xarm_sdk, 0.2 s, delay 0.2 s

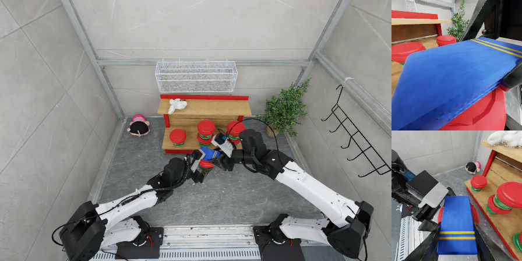R 247 -16 278, 34 79 -52, 91 -42 -4, 50. L 255 14 210, 58 -78 -25, -80 -60 2, 77. Camera -118 64 879, 64 -1 -77, -1 -100 0
right.set_servo_cartesian([247.0, -15.8, 277.8, -175.0, -58.9, 61.1])
right.set_gripper_position(446)
left.set_servo_cartesian([255.0, 13.5, 210.5, 175.6, -75.5, -48.7])
left.set_gripper_position(690)

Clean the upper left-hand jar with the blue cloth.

right.set_servo_cartesian([205.8, -49.7, 256.4, -173.7, -53.7, 60.5])
right.set_gripper_position(62)
left.set_servo_cartesian([258.9, 14.9, 239.8, 179.4, -81.4, -52.2])
left.set_gripper_position(320)
